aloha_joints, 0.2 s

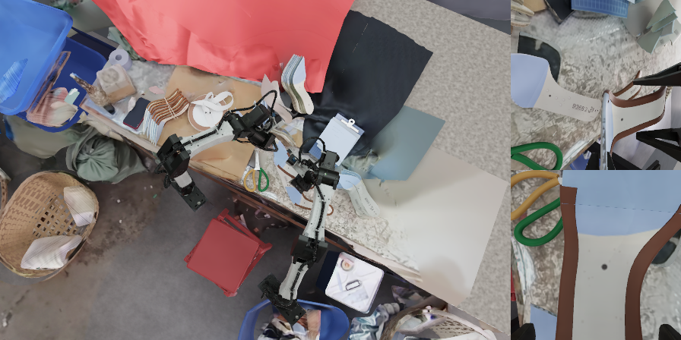R joints 31 136 132 -77 -29 -66, 379 15 128, -14 48 -86, 98 17 -7, 79. L joints -9 95 74 -39 37 -31, 377 150 175, 31 -66 -69, 8 -70 71, 2. Camera 75 -70 1344, 15 17 -97, 74 -67 0
[-0.150, 1.656, 1.285, -0.673, 0.651, -0.546, 0.02, 0.541, 2.380, 2.301, -1.345, -0.507, -1.144, 0.84]

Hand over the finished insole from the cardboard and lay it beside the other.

[-0.150, 1.656, 1.285, -0.673, 0.651, -0.546, 0.00, 0.542, 2.376, 2.284, -1.321, -0.510, -1.132, 0.84]
